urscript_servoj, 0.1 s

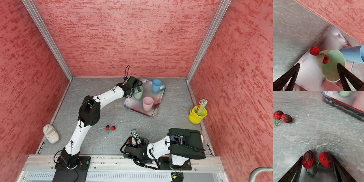R joints 84 89 23 2 43 53, 138 -60 19, 71 26 -66, 36 -93 1, 72. L joints -40 137 119 -36 -18 -56, 498 -41 106, 63 -13 -77, 25 -90 35, 94. Camera -147 -69 895, 63 0 -77, 1 -100 1
servoj([1.4743, 1.5447, 0.3980, 0.0416, 0.7464, 0.9214]) # right
rq_move(62) # right
servoj([-0.6904, 2.3884, 2.0834, -0.6253, -0.3062, -0.9732]) # left
rq_move(2) # left

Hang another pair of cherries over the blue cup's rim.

servoj([1.4755, 1.4833, 0.4234, -0.0475, 0.7462, 0.9264]) # right
rq_move(88) # right
servoj([-0.6960, 2.3480, 2.0757, -0.6422, -0.3071, -0.9709]) # left
rq_move(0) # left
